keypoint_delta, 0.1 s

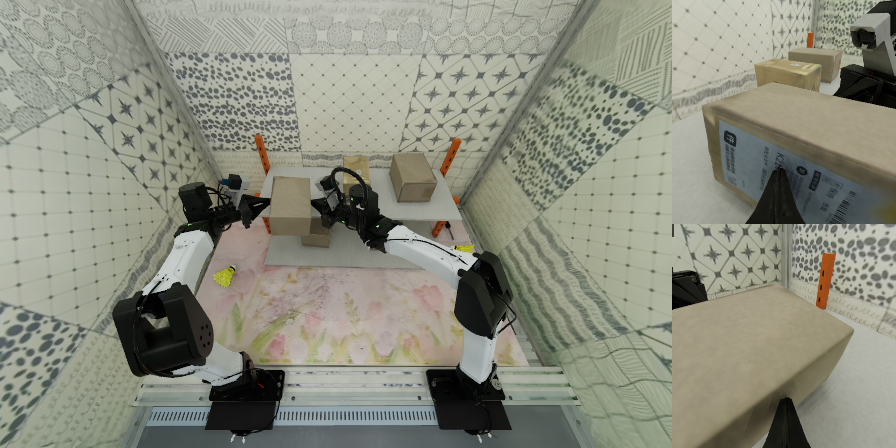R -69 480 477, -83 16 54, 54 -1 84, 0. L -207 464 467, 83 12 54, 55 -2 -84, 0. Camera 783, 0 77 63, 100 0 0

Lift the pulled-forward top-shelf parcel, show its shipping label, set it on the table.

R517475457482484467476482470 L525489458519495460521493472
